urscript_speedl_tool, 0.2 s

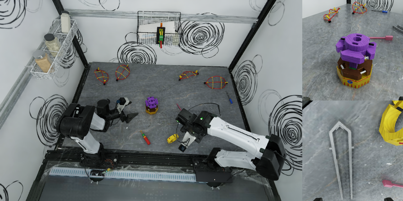R 222 813 327, 10 96 24, -80 -7 60, 63. L -99 825 487, 85 22 47, 49 -4 -87, 89. Camera 930, 1 84 55, 100 -1 0

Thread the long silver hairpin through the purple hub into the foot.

speedl(in_tool([0.000, 0.000, 0.000, 0.02, -0.02, 0.00]), a=5) # right
rq_move(74) # right
speedl(in_tool([-0.001, -0.001, -0.002, 0.00, 0.00, 0.00]), a=5) # left
rq_move(0) # left
